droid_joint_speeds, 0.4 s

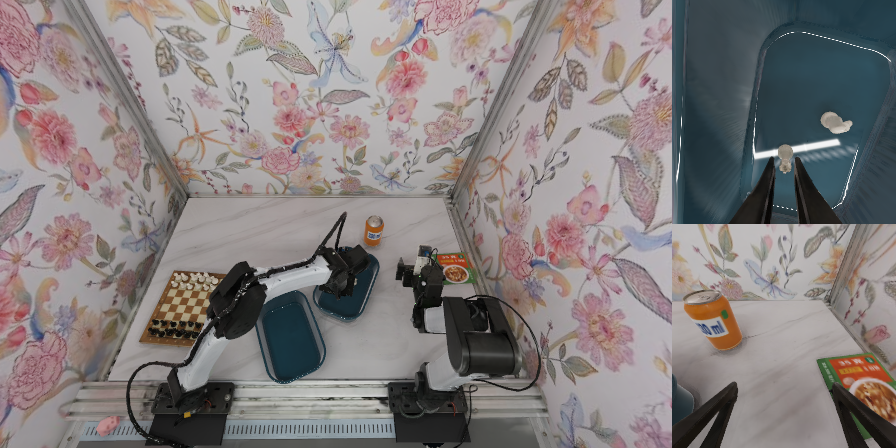R joints -2 89 16 53 4 -1, 369 -328 89, 94 -10 -34, -9 -99 4, 95. L joints -55 131 104 -52 -11 -43, 305 -74 32, 27 -4 -96, -19 -98 -1, 21. Camera -120 -60 882, 63 -1 -77, 0 -100 1

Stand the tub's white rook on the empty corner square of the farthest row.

[0.00, 0.00, 0.00, 0.00, 0.00, 0.00, 0.00, 0.00, 0.00, 0.00, 0.00, 0.00, 0.00, 0.89]
